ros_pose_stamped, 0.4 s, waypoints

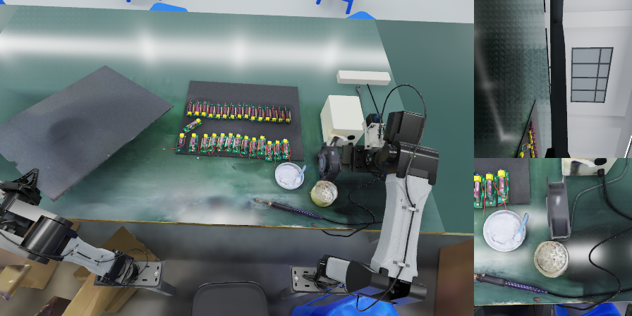R 273 -354 316, 49 -1 -87, -1 -100 0, 92. L 265 613 175, 99 -8 -12, 12 -3 99, 4. Camera -111 -15 981, 49 0 -87, 3 -100 2
right_pose: {position: {x: 0.2731, y: -0.3535, z: 0.3158}, orientation: {x: 0.968, y: -0.006, z: 0.251, w: 0.002}}
right_gripper: {position: 0.0922}
left_pose: {position: {x: 0.2646, y: 0.6135, z: 0.1752}, orientation: {x: 0.555, y: 0.501, z: 0.456, w: 0.483}}
left_gripper: {position: 0.0043}

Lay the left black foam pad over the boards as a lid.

right_pose: {position: {x: 0.2731, y: -0.3536, z: 0.3160}, orientation: {x: 0.968, y: -0.006, z: 0.252, w: 0.002}}
left_pose: {position: {x: 0.3695, y: 0.5428, z: 0.1712}, orientation: {x: 0.587, y: 0.462, z: 0.394, w: 0.536}}
left_gripper: {position: 0.0000}
